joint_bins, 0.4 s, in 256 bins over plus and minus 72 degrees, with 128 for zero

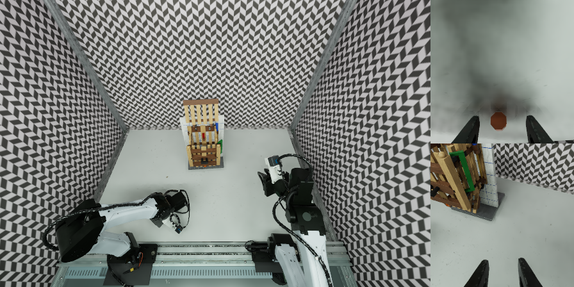R joints -2 36 47 -39 -24 -12, 240 -244 270, 82 36 -44, 41 -91 0, 27. L joints -51 81 36 -50 -23 74, 158 209 17, 23 32 -92, -80 59 0, 43. Camera -113 -59 887, 63 1 -77, 0 -100 -1

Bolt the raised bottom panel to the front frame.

128 128 128 128 128 128 73 128 128 128 128 128 128 120
